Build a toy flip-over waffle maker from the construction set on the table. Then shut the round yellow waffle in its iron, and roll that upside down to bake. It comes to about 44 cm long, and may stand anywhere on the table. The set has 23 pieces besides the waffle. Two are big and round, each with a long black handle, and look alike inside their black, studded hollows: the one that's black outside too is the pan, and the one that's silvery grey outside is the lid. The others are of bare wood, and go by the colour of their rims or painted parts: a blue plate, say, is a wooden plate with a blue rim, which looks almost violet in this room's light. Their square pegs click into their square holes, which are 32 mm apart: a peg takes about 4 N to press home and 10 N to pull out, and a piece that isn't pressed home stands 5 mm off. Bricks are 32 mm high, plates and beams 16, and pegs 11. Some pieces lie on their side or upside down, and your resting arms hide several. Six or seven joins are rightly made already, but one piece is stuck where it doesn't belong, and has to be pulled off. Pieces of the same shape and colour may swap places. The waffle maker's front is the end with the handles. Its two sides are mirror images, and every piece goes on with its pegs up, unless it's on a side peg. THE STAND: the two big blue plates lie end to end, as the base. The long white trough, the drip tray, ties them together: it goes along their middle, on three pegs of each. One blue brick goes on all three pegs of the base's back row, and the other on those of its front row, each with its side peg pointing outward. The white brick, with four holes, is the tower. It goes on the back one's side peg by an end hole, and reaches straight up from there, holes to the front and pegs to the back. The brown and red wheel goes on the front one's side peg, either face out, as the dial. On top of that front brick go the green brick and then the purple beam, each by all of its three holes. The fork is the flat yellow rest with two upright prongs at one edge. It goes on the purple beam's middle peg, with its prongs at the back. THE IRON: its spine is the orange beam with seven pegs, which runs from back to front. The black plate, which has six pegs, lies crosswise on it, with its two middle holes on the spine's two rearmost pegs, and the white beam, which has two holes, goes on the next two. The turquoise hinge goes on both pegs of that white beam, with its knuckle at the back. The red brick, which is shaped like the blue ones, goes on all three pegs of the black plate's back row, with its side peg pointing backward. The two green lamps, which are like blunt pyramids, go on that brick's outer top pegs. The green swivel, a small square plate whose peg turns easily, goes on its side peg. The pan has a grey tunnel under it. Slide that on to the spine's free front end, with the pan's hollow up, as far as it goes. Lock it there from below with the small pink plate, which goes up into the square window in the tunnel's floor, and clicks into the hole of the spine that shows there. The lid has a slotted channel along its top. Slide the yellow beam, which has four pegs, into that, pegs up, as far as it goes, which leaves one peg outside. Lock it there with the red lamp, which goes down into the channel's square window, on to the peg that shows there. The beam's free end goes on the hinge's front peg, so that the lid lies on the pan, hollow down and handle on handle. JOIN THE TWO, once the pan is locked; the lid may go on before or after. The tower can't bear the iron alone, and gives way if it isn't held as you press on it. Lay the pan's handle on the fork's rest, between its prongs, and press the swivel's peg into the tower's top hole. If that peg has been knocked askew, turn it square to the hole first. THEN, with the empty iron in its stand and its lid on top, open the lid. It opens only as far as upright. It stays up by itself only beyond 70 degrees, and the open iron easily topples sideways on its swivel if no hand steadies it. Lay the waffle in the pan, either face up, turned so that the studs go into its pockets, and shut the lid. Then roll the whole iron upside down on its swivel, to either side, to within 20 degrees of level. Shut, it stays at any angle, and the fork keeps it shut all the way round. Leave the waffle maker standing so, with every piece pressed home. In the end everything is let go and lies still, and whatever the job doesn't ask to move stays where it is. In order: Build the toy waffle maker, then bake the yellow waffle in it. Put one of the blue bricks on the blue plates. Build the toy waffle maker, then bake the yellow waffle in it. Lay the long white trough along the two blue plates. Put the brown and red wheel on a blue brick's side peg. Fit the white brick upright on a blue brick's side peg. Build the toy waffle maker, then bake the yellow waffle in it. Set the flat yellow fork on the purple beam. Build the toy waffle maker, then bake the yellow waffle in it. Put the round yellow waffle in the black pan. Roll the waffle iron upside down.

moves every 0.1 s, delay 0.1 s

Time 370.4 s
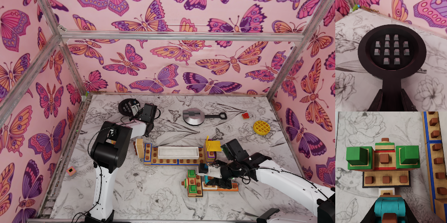C550 R545702326447585502503499600031 L458710416456556570585501552025

R500505494
R500505494
R500504494
R500504494
R500504494
R500504494
R500504494
R501504495
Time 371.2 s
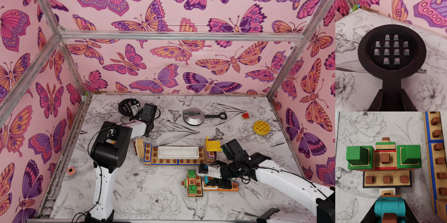C550 R545702325447585502502500600031 L458710416456556570585501552025

R500503496
R500501498
hold
hold
